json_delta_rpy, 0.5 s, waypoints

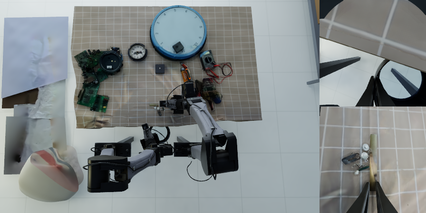R 259 -103 14, 6 51 -86, 100 0 7, 16. L 80 23 -45, 38 17 -91, 33 -94 -4, 6. Camera 161 -44 823, 11 0 -99, 0 -100 0

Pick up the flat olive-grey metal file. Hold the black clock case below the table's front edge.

{"right": {"position": {"x": -37.2, "y": -4.7, "z": -0.4}, "rotation": {"roll": -3.5, "pitch": 0.6, "yaw": -1.1}, "grip": 0.00}, "left": {"rotation": {"roll": 0.0, "pitch": 0.1, "yaw": 0.0}, "grip": 0.00}}
